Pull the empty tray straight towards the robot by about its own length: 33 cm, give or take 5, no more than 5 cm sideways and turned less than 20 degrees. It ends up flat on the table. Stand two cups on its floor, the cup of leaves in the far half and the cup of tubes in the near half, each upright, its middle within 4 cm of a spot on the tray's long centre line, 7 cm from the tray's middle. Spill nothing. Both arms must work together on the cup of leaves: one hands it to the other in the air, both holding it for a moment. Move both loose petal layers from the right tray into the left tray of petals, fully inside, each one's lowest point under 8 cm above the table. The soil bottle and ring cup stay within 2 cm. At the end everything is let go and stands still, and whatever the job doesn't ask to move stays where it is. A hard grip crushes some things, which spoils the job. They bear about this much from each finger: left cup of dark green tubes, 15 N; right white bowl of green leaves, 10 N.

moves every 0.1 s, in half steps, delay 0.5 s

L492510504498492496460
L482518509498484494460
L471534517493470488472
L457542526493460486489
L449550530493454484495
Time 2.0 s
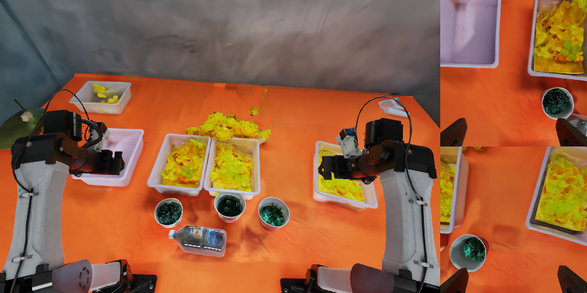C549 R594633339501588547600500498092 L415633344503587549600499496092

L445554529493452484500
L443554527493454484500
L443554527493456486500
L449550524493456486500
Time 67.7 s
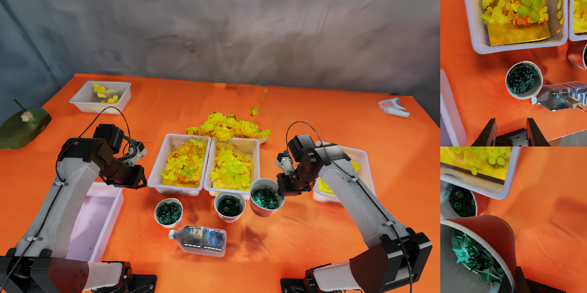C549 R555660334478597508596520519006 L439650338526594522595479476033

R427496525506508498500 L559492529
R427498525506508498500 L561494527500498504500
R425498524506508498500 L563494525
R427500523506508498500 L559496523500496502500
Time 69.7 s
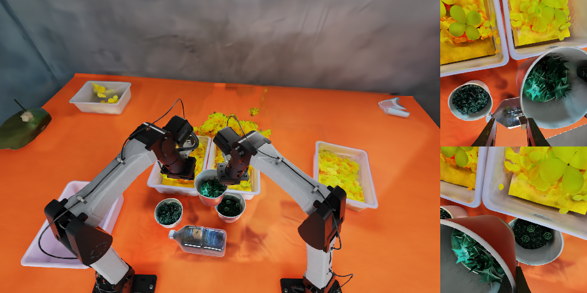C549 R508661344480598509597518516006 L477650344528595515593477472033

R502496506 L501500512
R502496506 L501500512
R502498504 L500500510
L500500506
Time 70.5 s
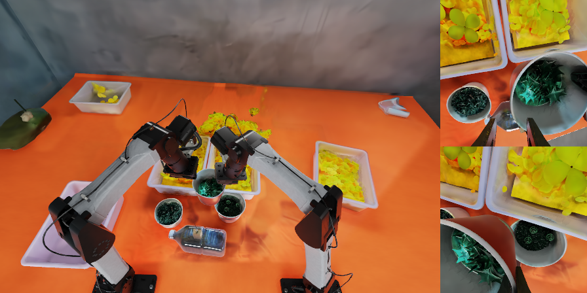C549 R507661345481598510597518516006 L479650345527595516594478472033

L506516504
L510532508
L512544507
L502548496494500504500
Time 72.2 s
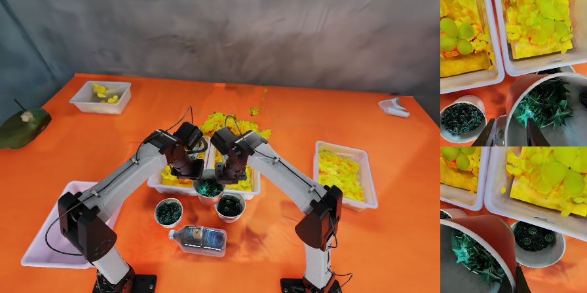C549 R507661345481598511597517515006 L483658349528594520593478472033

L496516494
L498510496
L498504498
hold
hold
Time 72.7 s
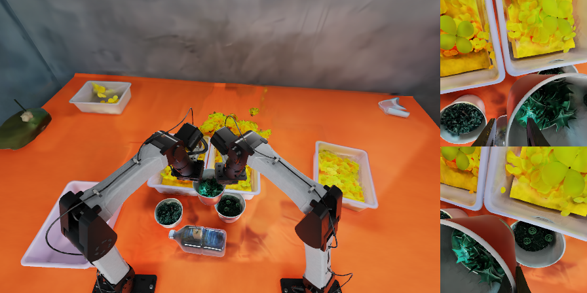C549 R507661345481598511597517515006 L483660348527594519594479472033

hold
L500500500500500500475
L500498500500500500475
L500498500500500500490
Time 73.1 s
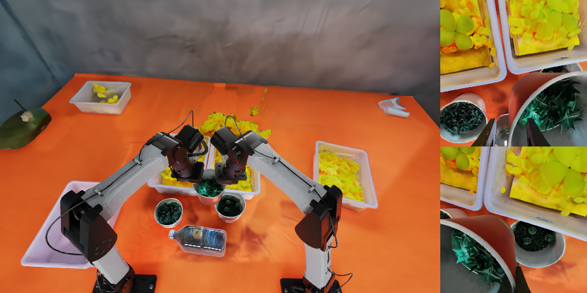C549 R507661345481598511597517515006 L482661348526595517594479473033

hold
hold
hold
hold
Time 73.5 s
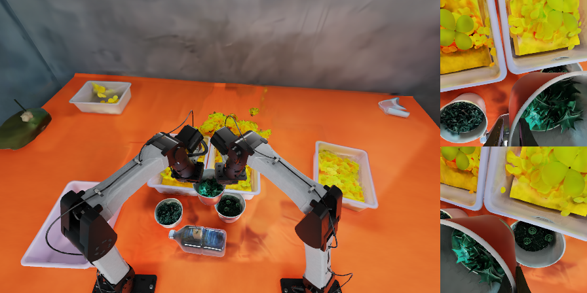C549 R507661345482598511597516515006 L482661348526595517594479473012

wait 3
R498498500500500500540
R498498500500500500540
R498498500500500500528
R500498502500500500510
R500498502500500500505
hold
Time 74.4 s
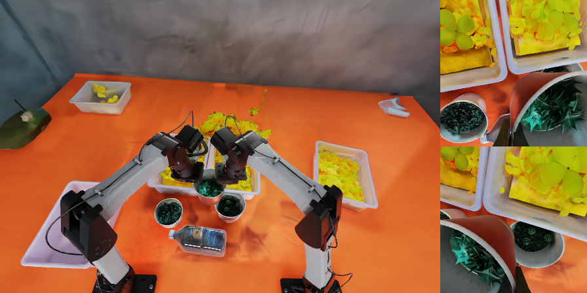C549 R508661345482598511597516515015 L482661348526595517594480473006

hold
hold
R498474498504502504500
R498454494506502508500
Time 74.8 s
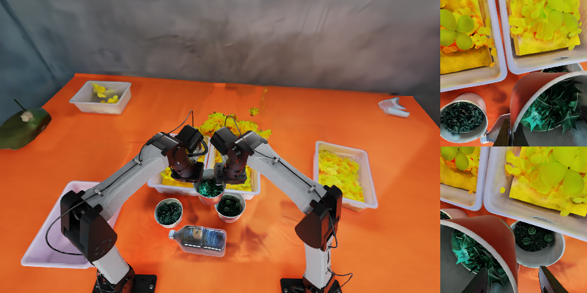C549 R507661345482598511597516515053 L482661348526595517594479473006

R502430494511504512500
R508410492513504513500
R506424494511502512500
R502428496511502514500
R502438498511504512500
R516456497508504508539 L478496501500496500500
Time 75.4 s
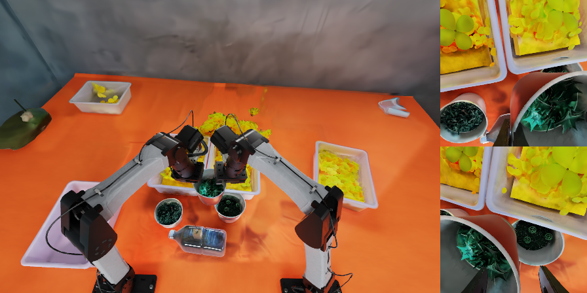C549 R507659345481597512597517515053 L482661348526595517594479473006

R530472497506504504539 L454494500500492500500
R542486494506504500519 L428490497502488500500
R548498494504504496500 L412486492502488500500
R556504499504506494500 L407484484502490500500
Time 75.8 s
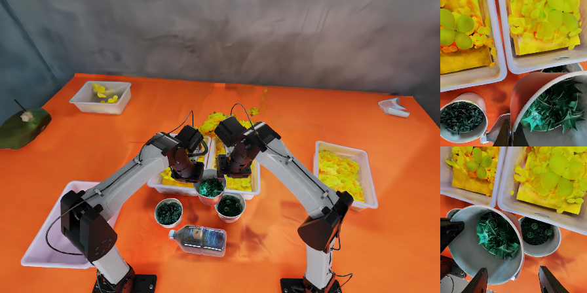C549 R508647344476595517596522515053 L482661348526595517594479473006

R560508503504506492500 L409486484502492500500
R562508503506504492500 L411492482502492500500
R564506503506504492500 L411494482502492500500
R564506503508502490500 L413496480500492500500
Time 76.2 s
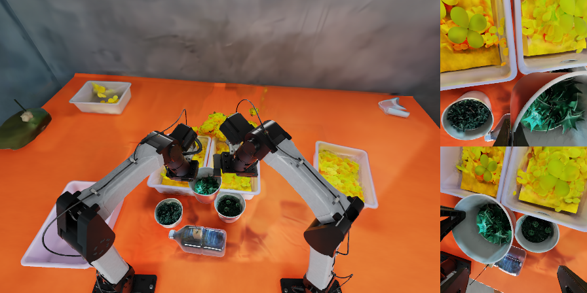C549 R510642342473594521596524515091 L476661349525595518595479478006

R564508505508502490500 L413496480500492502500
R564508503508502490500 L415498480500492502500
R564510503506504490500 L417498478500492500500
R564508503506504490500 L417498478500492500500
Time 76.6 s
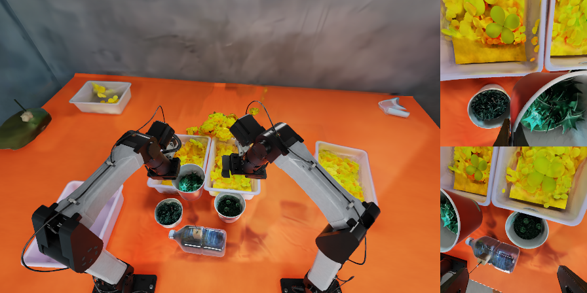C549 R517642341474594522596523513091 L461658349524595521597479487006

R562510503506504490500 L419498478502492500500
R564510503507502488500 L419500478502492500500
R564512501507502488500 L419502478500492500500
R564510501505502488500 L421504478500494500500
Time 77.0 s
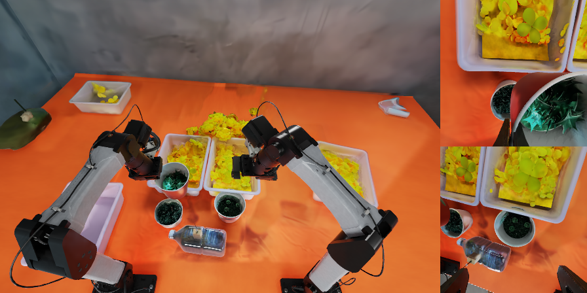C549 R525641340477594525597521511091 L446657348521595523598479496006

R564512501505502488500 L423504478500496500500
R564512501505502488500 L425502479502498500500
R564514499503502488500 L425502479502498500500
R564512499506502490500 L425502483502498500500
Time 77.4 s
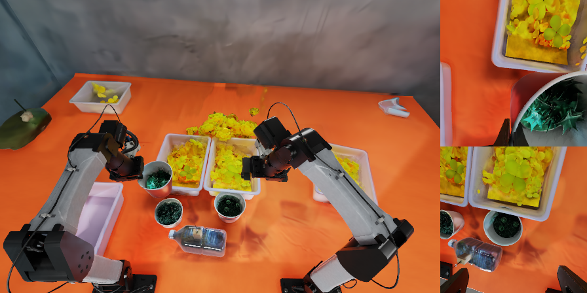C549 R533641339479594528598519510091 L432655347519595525598479505006

R562512499506502490500 L423504486502498500500
R562512499503502488500 L424504492502500500500
R562514499503502488500 L422504492502500500500
R562516497503502488500 L424504492504498500500
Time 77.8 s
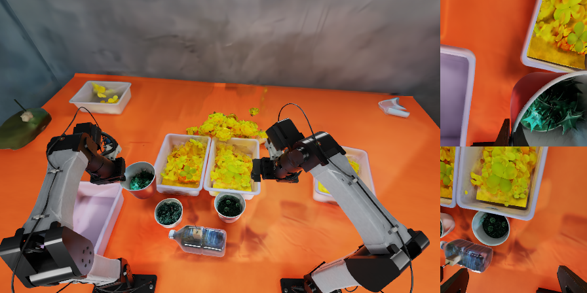C549 R541641339482594530598516508091 L417656345517595526597479513006

R562516497503502488500 L423504490504496502500
R562512497503502488500 L423506490504496502500
R562514497503502488500 L423508490504496500500
R560516497501502488500 L421510488502496500500
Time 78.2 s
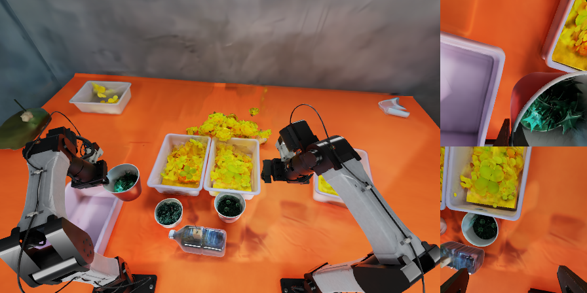C549 R549641338485593534599514506091 L403656342516595526596479520006

R560516495501502488500 L421510490502494500500
R560516495501500488500 L423512490504494500500
R560516495501500488500 L425514487504492500500
R560514495502500490500 L431528489504492502500
